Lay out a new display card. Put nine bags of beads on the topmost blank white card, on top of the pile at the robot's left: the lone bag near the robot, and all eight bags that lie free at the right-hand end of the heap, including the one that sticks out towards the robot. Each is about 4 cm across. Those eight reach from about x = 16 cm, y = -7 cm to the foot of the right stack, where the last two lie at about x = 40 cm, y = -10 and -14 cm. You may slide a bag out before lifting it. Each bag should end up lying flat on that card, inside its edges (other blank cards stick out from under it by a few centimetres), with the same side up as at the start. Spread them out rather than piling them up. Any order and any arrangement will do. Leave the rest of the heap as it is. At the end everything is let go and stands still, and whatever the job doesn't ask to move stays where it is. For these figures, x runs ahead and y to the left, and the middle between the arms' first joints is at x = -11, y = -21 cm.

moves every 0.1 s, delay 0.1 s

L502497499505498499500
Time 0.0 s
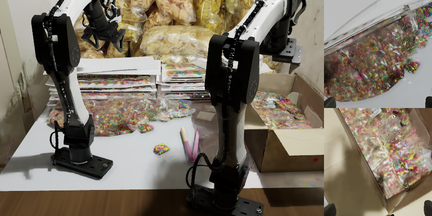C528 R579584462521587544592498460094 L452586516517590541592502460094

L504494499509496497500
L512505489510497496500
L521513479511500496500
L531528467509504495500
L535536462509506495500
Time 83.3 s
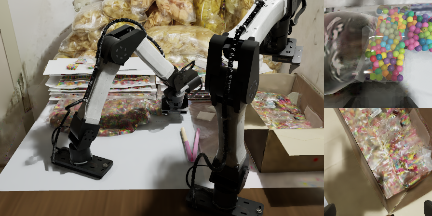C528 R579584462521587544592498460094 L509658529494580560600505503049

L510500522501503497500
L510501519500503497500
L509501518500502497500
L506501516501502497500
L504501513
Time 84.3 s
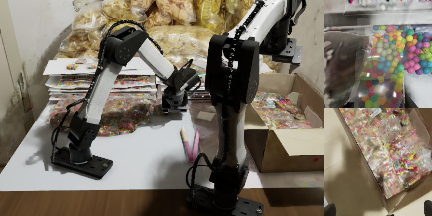C528 R579584462521587544592498460094 L510659535496580560600503502049

L502501507
L501500506
L500500504
L500500503
L500500502
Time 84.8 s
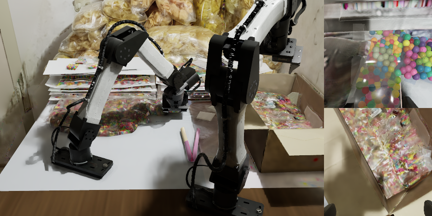C528 R579584462521587544592498460094 L511659537498580560600502501049

hold
hold
hold
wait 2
L499500498499499500494
L499501498499499500494
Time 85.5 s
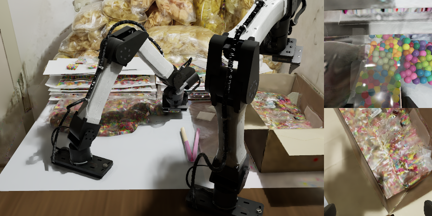C528 R579584462521587544592498460094 L511659538498579561600501501047

L500501498499499500488
L500501497499500501488
L500489493500501500488
L500478488502503500488
L494470475500503502488
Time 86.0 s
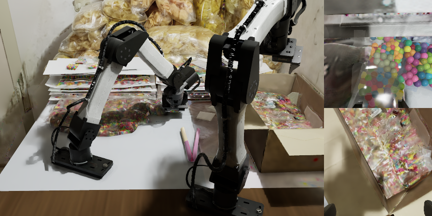C528 R579584462521587544592498460094 L511659538498579561600501502033

L488463463499504504494
L482443464500501504494
L477429470502498504494
L472415484504496502504
L471407493505495501500
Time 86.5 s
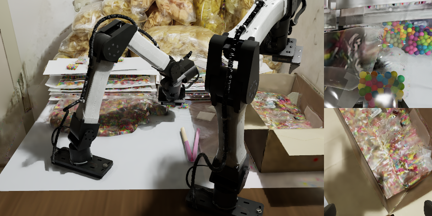C528 R579584462521587544592498460094 L506647529494581558600507499033

L474408509505497498500
L473414519504497498500
L467426536504498498500
L465434546504501497500
L464451555502503496500
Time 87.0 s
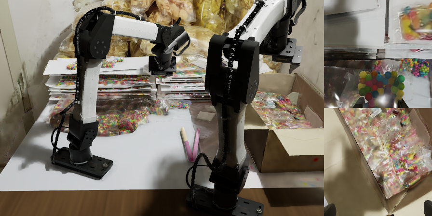C528 R579584462521587544592498460094 L495618538490578561599506508033

L466466561500505496500
L471485565498506498500
L474499568497507498500
L481503564500507497500
L487499561503507496500
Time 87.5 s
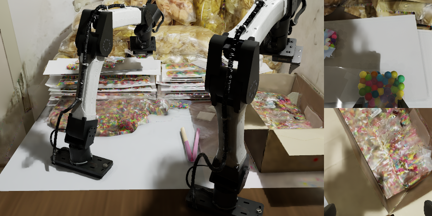C528 R579584462521587544592498460094 L475610567487579560599505515033

L496499543504506495500
L503501529503505495500
L509502514502504495500
L514499511503504495500
L515495509504504495500
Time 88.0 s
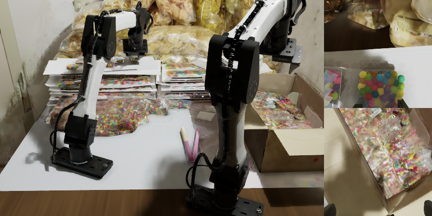C528 R579584462521587544592498460094 L467618580486581557599506516033

L514492508504504495500
L514491508505504495500
L514492508504504495500
L514492507504504495500
L514492507504504495500
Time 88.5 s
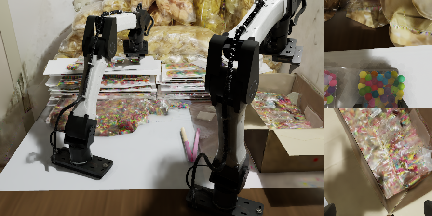C528 R579584462521587544592498460094 L467619581486582556599506516033

L514492507504504495500
L514491507504504495500
L514491507504504495500
L512492506504503496500
L510492505504502497500
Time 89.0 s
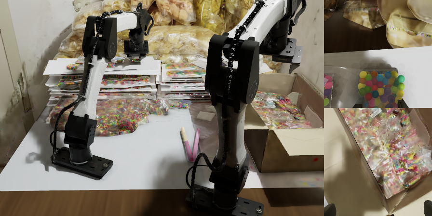C528 R579584462521587544592498460094 L469619581488582557599504514033

L506493504504501498500
L503493503503501499500
L501495502
L500496500
L499497499
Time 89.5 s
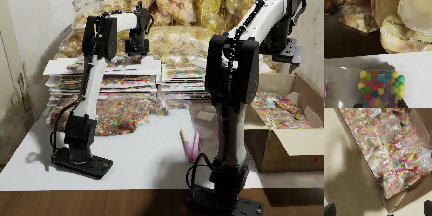C528 R579584462521587544592498460094 L470618583491580559599501513033

L499497499
L499497499
L499498498
L499497498
L499498498
L499498498
L499498498
L499498499
L499498499
L499500499500500500521
L499501499500500500521
L499501499500500500514
hold
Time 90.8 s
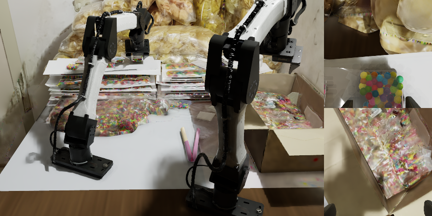C528 R579584462521587544592498460094 L470618583491580559599501513053

L498485495502500501500
L496471492504501501500
L494459489506499501500
L493454487507495500500
L501457476507492500500
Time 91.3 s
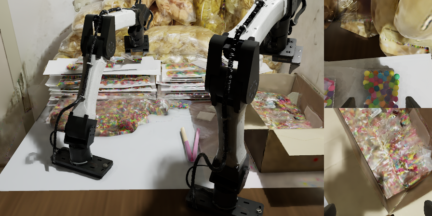C528 R579584462521587544592498460094 L470611582492577563599500513053

L510461467507489499500
L525472449508490498500
L532483435507491497500
L536502431508493497500
L537511438511495496500
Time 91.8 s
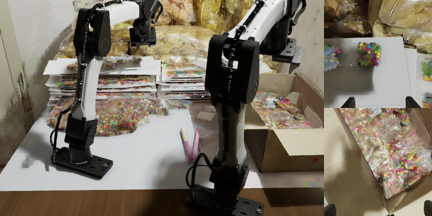C528 R579584462521587544592498460094 L479599564491572569599497516053

L536538447510498497500
L537557456509500498500
L534570465507501499500
L532572470506501500500
L531570474503499502500
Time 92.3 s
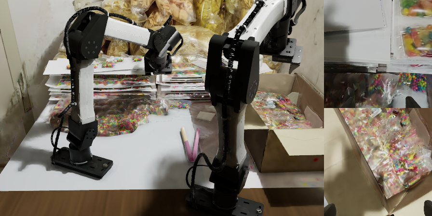C528 R579584462521587544592498460094 L495621538496570571600498507053

L532574477498498506500
L545563486496496506500
L554549491496495505500
L558521504500494500500
L553504510502493496500
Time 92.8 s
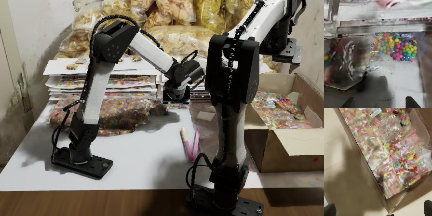C528 R579584462521587544592498460094 L515645529497573568600502502053

L523511513501491500500
L500525513499490505500
L488532509497491509500
L491527509498493507500
L492516508500494505500
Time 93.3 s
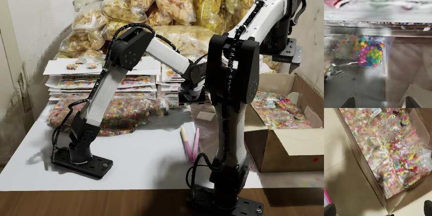C528 R579584462521587544592498460094 L526648532497574568600498507053

L493509508501495504500
L493509507501495504500
L493509506501496505500
L493509506501496505500
L493509506501496505500
L494509505501496504500
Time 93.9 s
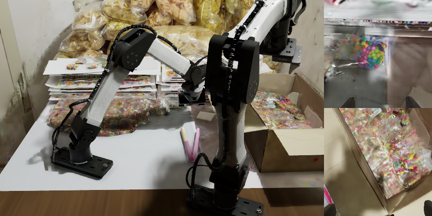C528 R579584462521587544592498460094 L526649533494573568600500509053

L495506503500497503500
L496503501
L496501499
L497502498
L498502498
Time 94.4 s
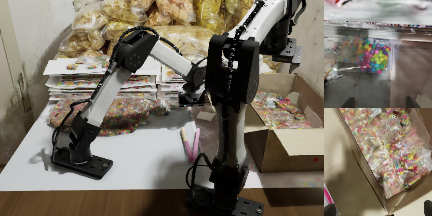C528 R579584462521587544592498460094 L525651534491572568599501512053

L499502499
L499502499
hold
hold
L502505502501501499495
L505510505501501498495
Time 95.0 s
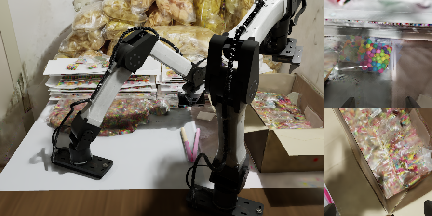C528 R579584462521587544592498460094 L525651534490573568599502512052

L502518507
L501524509500502499500
L499522514499502500500
L497519517
L498513519
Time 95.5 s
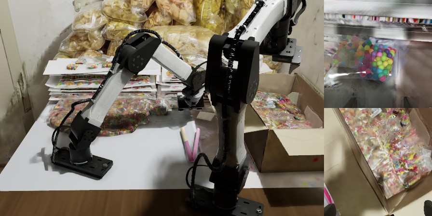C528 R579584462521587544592498460094 L523657538489573568599503513049

L501507520500502498500
L506502516500503497500
L508502512500503497500
L509503507499503497500
L509503505499503497500
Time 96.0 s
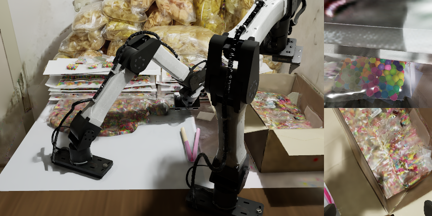C528 R579584462521587544592498460094 L520659544486572568599505515049

L509503503499503497500
L508502502499503497500
L508503501499503497500
L508503501499503497500
L508503501499503497500
L507502501499503497500
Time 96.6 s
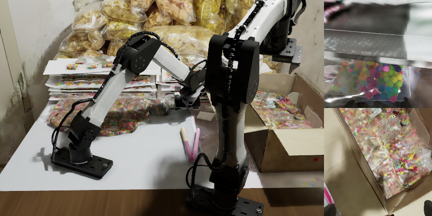C528 R579584462521587544592498460094 L521659545487572568599504515049

L506502500499502498500
L504502499
L502502499
L501502499
L501502499
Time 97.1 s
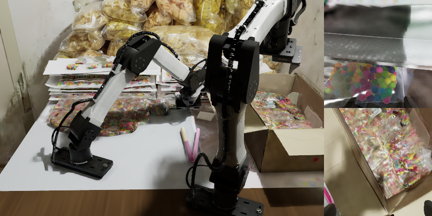C528 R579584462521587544592498460094 L522659545489572568599502513049

L500502499
hold
L500501499
L500502499
L500501499
L499501498
L499501498
L499500493
L499499488
L495496486505502501540
L490494484510503502540
L487493484513504502526
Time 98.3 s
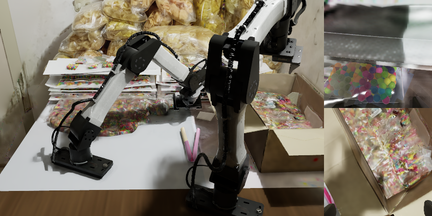C528 R579584462521587544592498460094 L523659545490571569599501513078

L500500500500500500506
L500500500500500500500
L506501505497499499500
L495502497
L493502496
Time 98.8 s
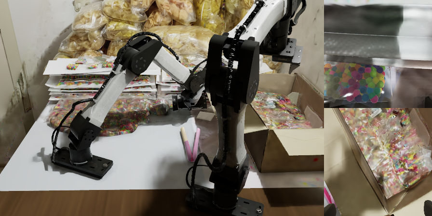C528 R579584462521587544592498460094 L525659546493569572599500510093

L493502496
L497484498502499501500
L500465499506499500500
L496457495510499499500
L490449493514499498500
L482458485514499500500
L480467482515500501500
L485477486512500501500
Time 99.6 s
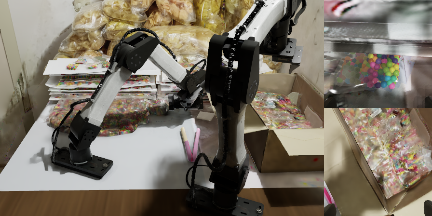C528 R579584462521587544592498460094 L520657541491567573600503509093

L490483491510499501500
L498477500510499498500
L499475502509499498500
L499475501508499498500
L499475501507499498500
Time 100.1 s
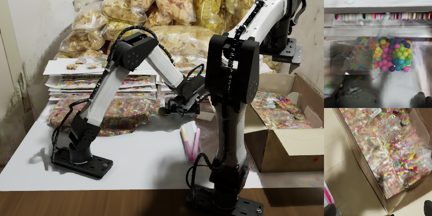C528 R579584462521587544592498460094 L517658537490565576600505508093

L499475501507499498500
L498475501507499498500
L500476502507499498500
L502479504506498498500
L502487504504499498500
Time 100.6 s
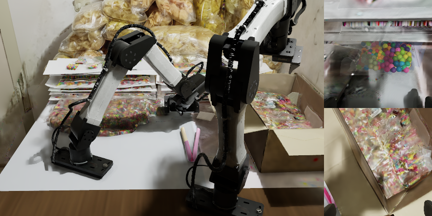C528 R579584462521587544592498460094 L516654537490562578600505509093

L501496502
L501499501
hold
hold
hold
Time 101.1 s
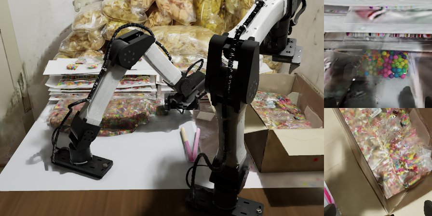C528 R579584462521587544592498460094 L517652538490560580599503509093

L507502502501501498500
L514504504502502496500
L513512506502503498500
L509521507500503500500
L504525510
L500528512497500503500
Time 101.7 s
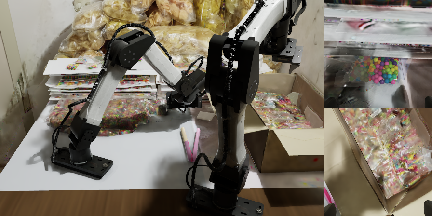C528 R579584462521587544592498460094 L520651539494557582600499508093

L498527510497500503500
L498523509497499502500
L499519508497499501500
L500518507497500501500
L501518505497500501500
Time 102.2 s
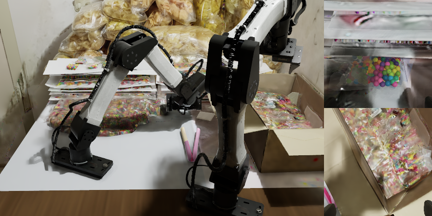C528 R579584462521587544592498460094 L519653541494557582600500508093

L501519505497500501500
L500519505497500501500
L500519505497500501500
L500517503497500501500
L501510501
L503503500
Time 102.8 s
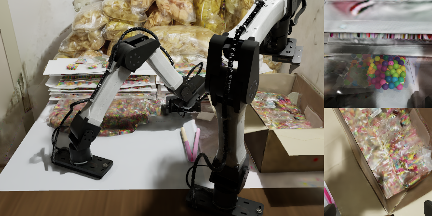C528 R579584462521587544592498460094 L519658542492558581600502508093

L503500500
hold
hold
hold
hold
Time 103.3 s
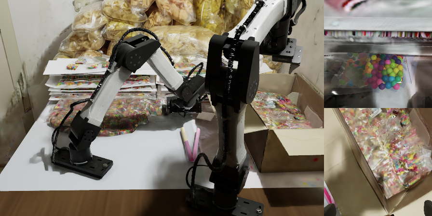C528 R579584462521587544592498460094 L520658542493559581600501508093

L499500502
L499501505500501500500
L498502508
L498502511
L499503512
L500502512
L500502511
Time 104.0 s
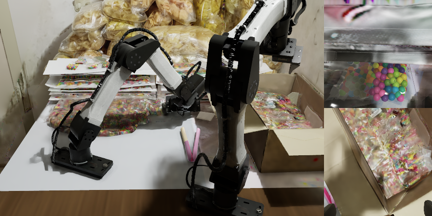C528 R579584462521587544592498460094 L519658545493559581600501507093

L498502510500500501500
L497502509
L496502507
L496502504
L497502503
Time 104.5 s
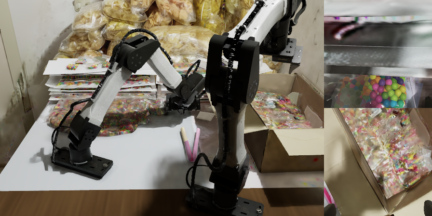C528 R579584462521587544592498460094 L519658548494559581600500507093

L497502502
L497502502
L497502501
L498502501
L498502501
L498502501
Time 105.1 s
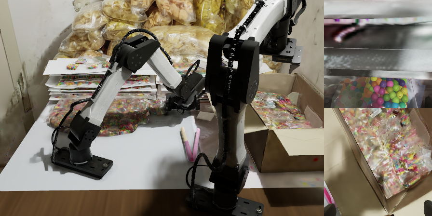C528 R579584462521587544592498460094 L519659549494559581600501507093

L498501501
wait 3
L499501500500499500495
L499500500500499500495
L499500500500499500494
L499501498500500501494
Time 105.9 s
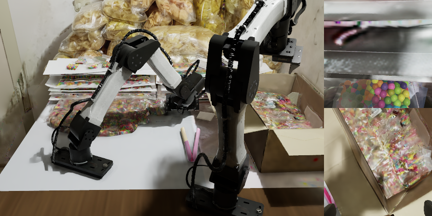C528 R579584462521587544592498460094 L519659549494559581600501507088

L500501498500500501494
L500501498500500501494
L500500498500500501494
L500501498500500501494
L500501498500500501494
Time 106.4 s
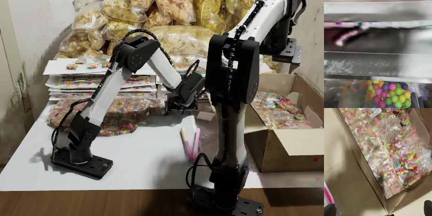C528 R579584462521587544592498460094 L519659549493559581600501507078

L500501498500500501494
L499501498500500501494
L499501499499500501494
L499501499499500501494
L499501499499500500494
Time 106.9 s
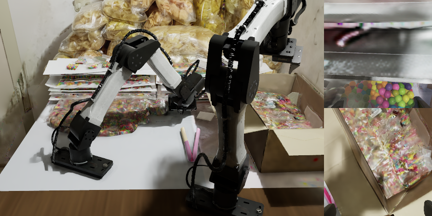C528 R579584462521587544592498460094 L518659550493558581600501508069

L499501499499500500495
L499501499500500500495
L500501499500500500495
L499501499499500500507
hold
L499492495500499499500
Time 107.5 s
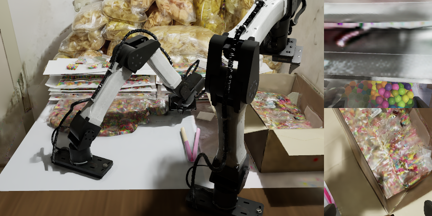C528 R579584462521587544592498460094 L518659550493558581600501508067

L499483490501498498500
L499482484502497498500
L500483479501498498500
L502484474
L502485472
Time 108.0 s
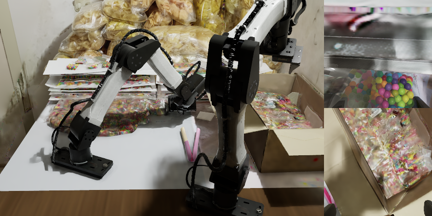C528 R579584462521587544592498460094 L518659546490559580599502510067

L503489473
L503493474501501498500
L503495477
L503497479500502499500
L502497483
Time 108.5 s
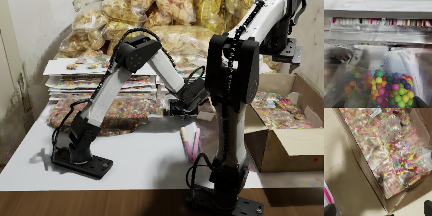C528 R579584462521587544592498460094 L519659538490558581599502511067

L502498485498503500500
L501498487498503500500
L501497489498503500500
L501497489497503500500
L501497489497503500500
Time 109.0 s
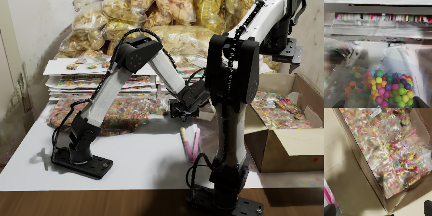C528 R579584462521587544592498460094 L519659537490557582599501511067

L501497490497503500500
L501498491498503499500
L502498495498502499500
L502498499
L503498501
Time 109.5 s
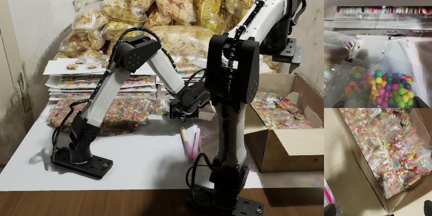C528 R579584462521587544592498460094 L519659534491558581600503509067

L503498501
L503498501
L502498502
L502498502
L502498502
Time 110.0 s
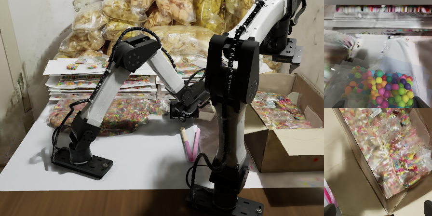C528 R579584462521587544592498460094 L519659533491559580600502509067

L502498502
L502498502
L502498502
L502498502501500499517
L501498502501500499517
L501499501501500500510
L500498502
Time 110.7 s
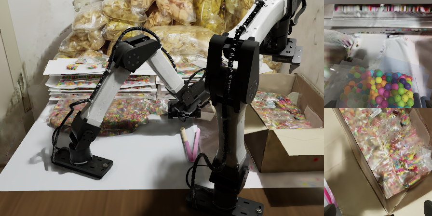C528 R579584462521587544592498460094 L519659533492559580600502509083

L503485499502502499500
L505473496503504498500
L511467493503509497500
L515466490503512496500
L516480488499521499500
